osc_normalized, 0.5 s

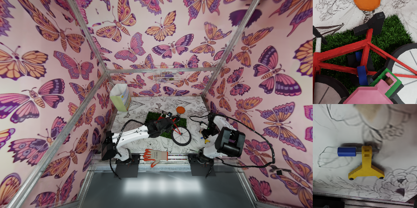R 162 -409 74, -27 -13 -95, 34 -94 2, 80. L 222 -31 217, 60 -40 -69, -56 -83 -1, 40. Camera -116 49 883, 64 1 -77, 0 -100 -2

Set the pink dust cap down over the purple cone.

[0.003, 0.001, 0.002, -0.001, 0.001, -0.001, -0.73, 0.000, 0.000, 0.000, 0.000, 0.000, 0.000, 1.00]
